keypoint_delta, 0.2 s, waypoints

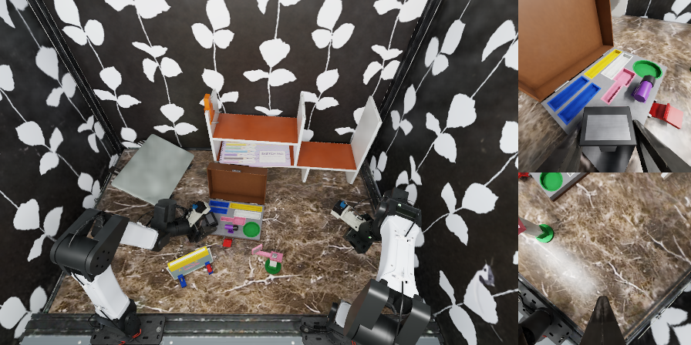R 281 729 358, -29 91 29, 71 0 71, 0. L -169 849 472, 76 48 44, 51 -1 -86, 63. Camera 882, 1 76 65, 100 -2 0

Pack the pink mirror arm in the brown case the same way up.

R500500500500500500500500500 L501494502503497498500494506
